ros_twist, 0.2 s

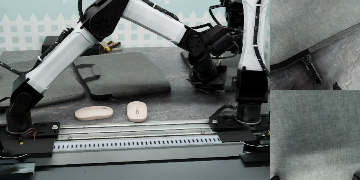R 343 -368 43, 5 -1 -100, -18 -98 0, 78. L 175 -265 33, 43 -45 -78, -56 -81 17, 39. Camera -865 74 502, 91 -7 -40, -8 -100 0

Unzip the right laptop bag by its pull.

right_twist: {linear: {x: 0.000, y: 0.000, z: 0.000}, angular: {x: 0.00, y: 0.00, z: 0.00}}
right_gripper: {position: 0.078}
left_twist: {linear: {x: 0.011, y: -0.010, z: -0.022}, angular: {x: 0.00, y: 0.00, z: 0.00}}
left_gripper: {position: 0.040}
